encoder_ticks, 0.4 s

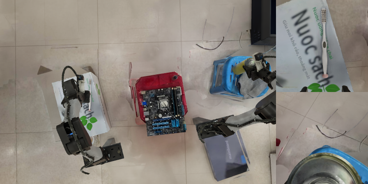R joints -60 118 62 -22 -41 -69, 282 -574 445, 64 20 -74, 25 -97 -4, 63. L joints 8 115 56 -22 4 23, 341 349 398, 15 -5 -99, -26 -96 0, 38. Camera 230 64 1794, 4 -1 -100, -24 -97 0
1365,3388,2748,1798,1580,1261,63,2141,3356,2681,1793,2094,2314,38

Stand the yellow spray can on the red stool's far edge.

1363,3337,2779,1731,1562,1259,53,2141,3356,2681,1793,2094,2314,37
